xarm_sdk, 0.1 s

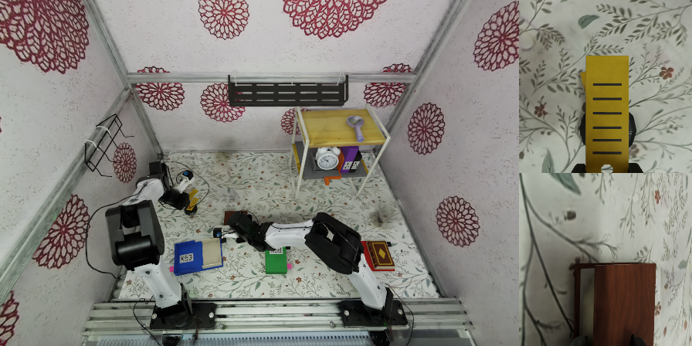R 324 149 27, 64 40 -66, 71 2 70, 30. L 395 364 80, 34 -19 -92, -49 -87 0, 23. Camera -122 64 880, 64 -1 -77, -2 -100 0
right.set_servo_cartesian([324.1, 149.0, 27.3, 133.0, -15.7, 107.8])
right.set_gripper_position(276)
left.set_servo_cartesian([395.1, 363.9, 79.9, -179.9, -22.8, -29.2])
left.set_gripper_position(210)

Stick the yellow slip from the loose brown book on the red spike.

right.set_servo_cartesian([332.2, 153.3, 50.7, 133.2, -19.4, 111.7])
right.set_gripper_position(279)
left.set_servo_cartesian([394.8, 363.0, 78.8, -180.1, -22.8, -29.4])
left.set_gripper_position(107)
